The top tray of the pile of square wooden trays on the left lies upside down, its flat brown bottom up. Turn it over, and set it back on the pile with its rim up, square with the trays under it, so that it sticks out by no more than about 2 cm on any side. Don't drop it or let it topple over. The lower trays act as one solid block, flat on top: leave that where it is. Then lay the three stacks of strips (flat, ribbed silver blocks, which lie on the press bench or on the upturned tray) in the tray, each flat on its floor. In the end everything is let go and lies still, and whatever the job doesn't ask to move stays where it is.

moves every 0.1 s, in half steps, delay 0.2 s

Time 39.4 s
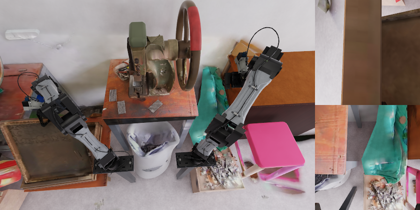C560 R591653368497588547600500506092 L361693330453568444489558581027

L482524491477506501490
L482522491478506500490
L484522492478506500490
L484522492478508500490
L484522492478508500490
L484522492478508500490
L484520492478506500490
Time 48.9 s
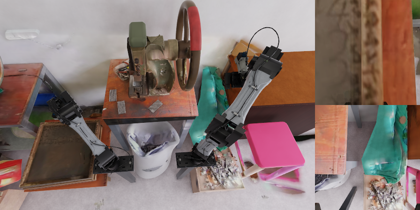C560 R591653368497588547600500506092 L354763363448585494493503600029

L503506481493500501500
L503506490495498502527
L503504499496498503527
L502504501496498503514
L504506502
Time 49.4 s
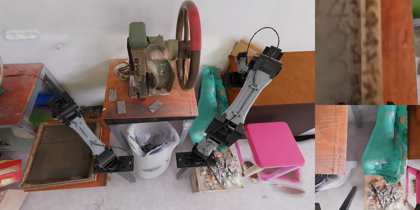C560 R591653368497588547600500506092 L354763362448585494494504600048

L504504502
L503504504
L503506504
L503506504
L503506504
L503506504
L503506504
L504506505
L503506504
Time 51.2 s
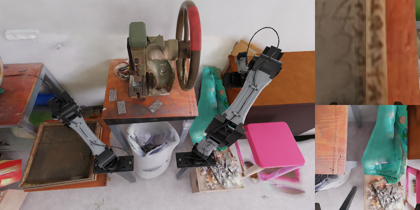C560 R591653368497588547600500506092 L354762361447585492492505600055

L504508497
L504510497
L504510497
L504510497
L504510497
L504488497
L504464497
L504422509500506500500
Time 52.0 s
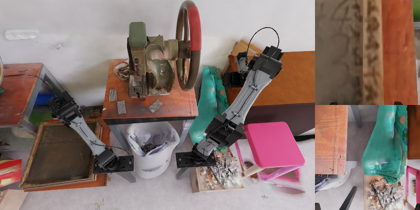C560 R591653368497588547600500506092 L354762362447584492492505600055

L496376529507512504500
L510336564512532506500
L530324585514552507500
L570342595510572503506
L601366591505586498506
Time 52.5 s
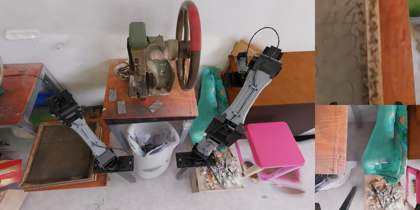C560 R591653368497588547600500506092 L357751362450586490496509600055

L629400576501594494507
L646422567497600492500
L658438560497604492505
L665444561499608493500
L671454557499606493505
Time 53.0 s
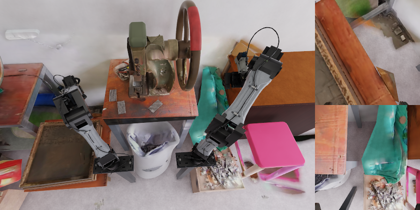C560 R591653368497588547600500506092 L377723381452585523549504587065

L674462555499604493500
L677474549501596494500
L677480545501588494500
L653498535503570495500
L628510526503554495500
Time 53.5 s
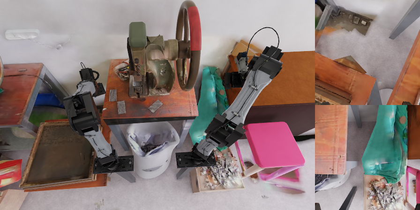C560 R591653368497588547600500506092 L409716393477587544591504541070

L576526515505534496500
L538544500501518494500
L517546489497510494500
L510538485494508495500
L510522489497508494500
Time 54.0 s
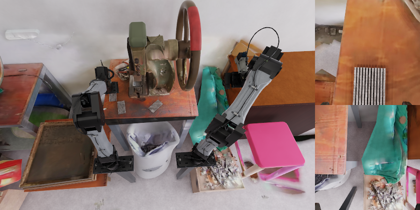C560 R591653368497588547600500506092 L427717399489585551599503516070

L509514491498508495500
L509514491498506495500
L509514491500506496500
L509514491500506496500
L509514491498506495500
L507514490498506495500
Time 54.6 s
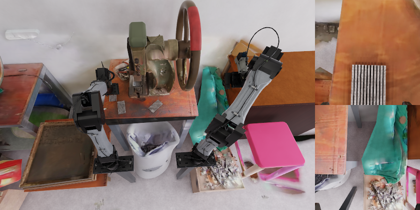C560 R591653368497588547600500506092 L428719399490586550599502516070

L509514491498506495500
L509514491498506495500
L509514491498506495500
L509514491498506495500
L509514491498506495500
L506512492497506496500
L503508495
L499504497
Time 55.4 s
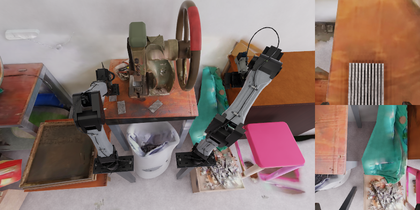C560 R591653368497588547600500506092 L428720398491586550599501515070

L497504496
L497504496
L496504498
L496504498
L496504498
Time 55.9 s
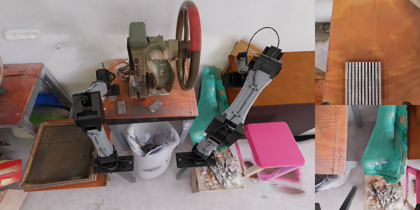C560 R591653368497588547600500506092 L429720398493586550599501512070

L496502498
L496502498
L496502498
L492514494
L489528490
L489536490
L491538491
L496530495
L497524496
L496522495
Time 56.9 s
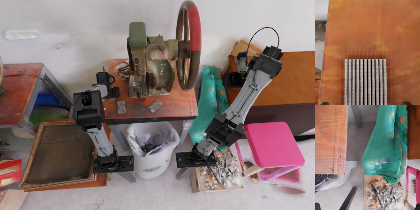C560 R591653368497588547600500506092 L428725397493587549599501512070

L496522495
L498528487496498500500
L498532478490498497500
L498530478489498499479
L498530478489498499479
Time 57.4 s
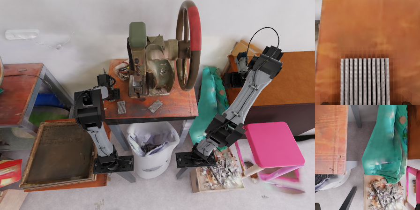C560 R591653368497588547600500506092 L428729397493586550599501512070

L499530479489498499489
L500530478489498499500
L500530478489498499500
L500530478489498499500
L499524481492498498486
L498518486494498499486
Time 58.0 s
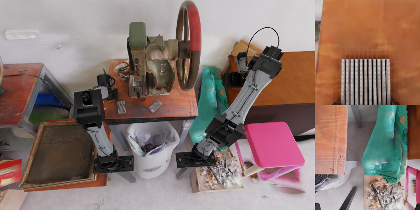C560 R591653368497588547600500506092 L428729397493586550599501512050

L498518486494498499491
L498518486494498499491
L498520486494498499491
L498518486494498499490
L498520486494498499490
L498518486494498499490
L498520486494498499490
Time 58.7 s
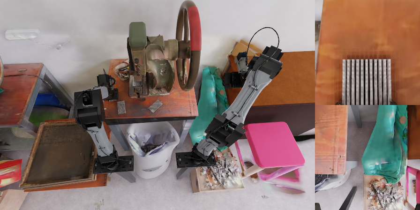C560 R591653368497588547600500506092 L428729397493586550599501512045

L498518486494498499490
L498518486494498499490
L498518486494498499490
L498518486494498499490
L498518486494498499490
L498518486494498499490
L498496486494498499490
L498472486494498499490
L488440467496492500490
L478412450500486500490
L444408421508470502490
L417410405516456504490
L395434385515442506490
L390458378511436506490
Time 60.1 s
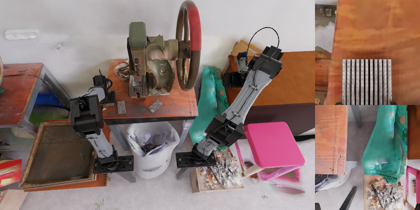C560 R591653368497588547600500506092 L425723383492590542598500519045

L390478373508428506490
L390486373509424509490
L393494372509420509490
L390498373510418512490
L392508374510418512490
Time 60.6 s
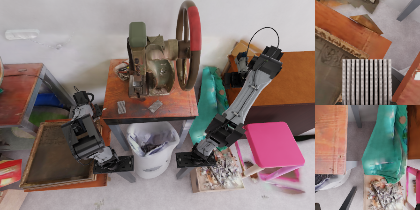C560 R591653368497588547600500506092 L407722358476590536583500555045

L396516371507418513490
L405530370505422512490
L411540368505424512490
L426560365503430508490
L440574363499434506490
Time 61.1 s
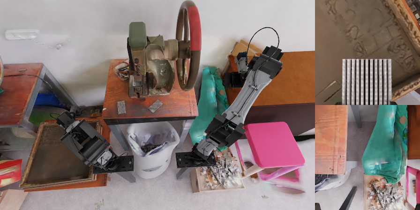C560 R591653368497588547600500506092 L386730328456588518538500593045

L458580377498446504490
L470584388498454504490
L483576424498470504490
L491570452497482501490
L491554482496494503490
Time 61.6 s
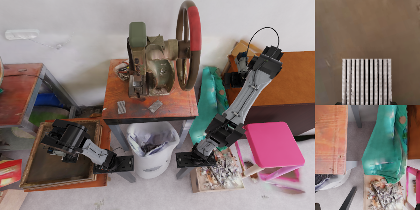C560 R591653368497588547600500506092 L376749302451587499498499600045

L487542491
L486526497
L484516496
L479504498499498506490
L476498499498498508490
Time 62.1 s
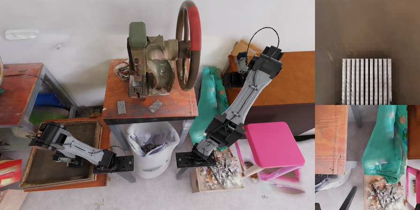C560 R591653368497588547600500506092 L378762299453588497493500600045

L473494500500498509514
L474494498500498509512
L474490498498498508526
L476488499499498506518
L478488500499498506509
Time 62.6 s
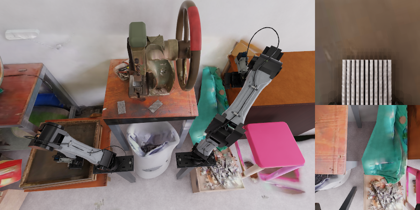C560 R591653368497588547600500506092 L378764299452588497493500600061

L476488499499498506500
L476488499499498506500
L476488499499498506500
L476488499499498506500
L476488499499498506500
L478488500499498506500
L478488500499498506500
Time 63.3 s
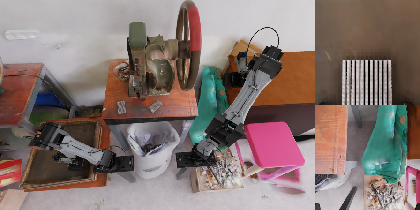C560 R591653368497588547600500506092 L378764299452588497493500600074

L478466500499498506500
L476442499499498506500
L473404517501504512500
L467376537502510517500
L482364574502526517500
L495362605504538518500
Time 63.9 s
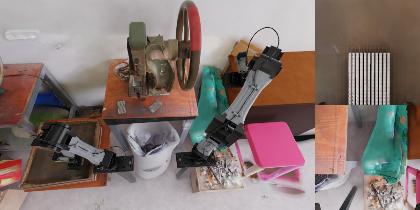C560 R591653368497588547600500506092 L380759298457590496493502600074

L511366623505550521500
L527372627508556520500
L552386626507562517500
L567394627510566516500
L583404627511572514500
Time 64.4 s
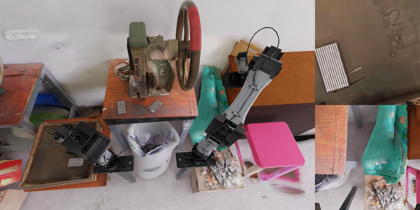C560 R591653368497588547600500506092 L388736315457590508522502598074

L593410625511574513500
L605420622511574510500
L614426620512574508500
L623436616512570506500
L629440612513566505500
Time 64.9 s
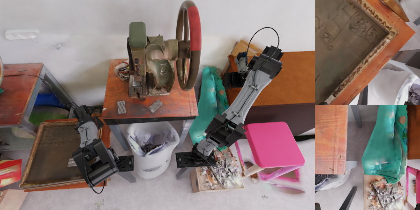C560 R591653368497588547600500506092 L411722338467589531572502570074

L634454606510558503500
L636464602508550502500
L610484591509536500500
L585496587512524502500
L545508566511510501500
